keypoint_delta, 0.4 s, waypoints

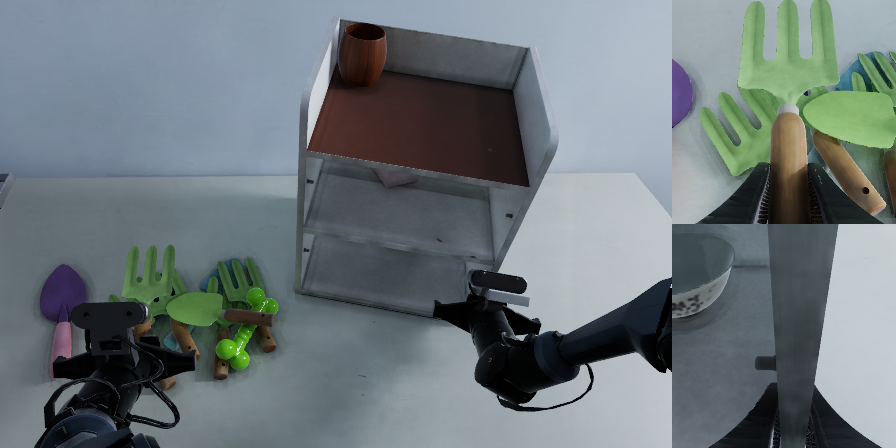R 298 660 504, 15 43 89, 99 -1 -17, 11. L -221 615 367, -12 56 82, 99 4 12, 21. Camera 728, 6 71 70, 100 -8 0

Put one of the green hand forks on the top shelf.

R500500500511500498489500502 L585423483517449522558453533
